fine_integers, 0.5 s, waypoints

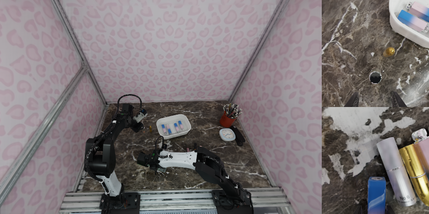R 190 79 20, 32 -11 -94, -38 -92 -2, 30. L 413 213 120, 35 -37 -86, -71 -70 0, 41. Camera -90 77 893, 66 -1 -75, -2 -100 -1
19019,7934,1988,29867,-5994,5236,3044,41309,21291,11968,26235,-11017,7130,4064

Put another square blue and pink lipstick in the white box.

18934,7746,1823,29794,-6105,5211,2978,41318,21289,11976,26235,-11018,7134,4078
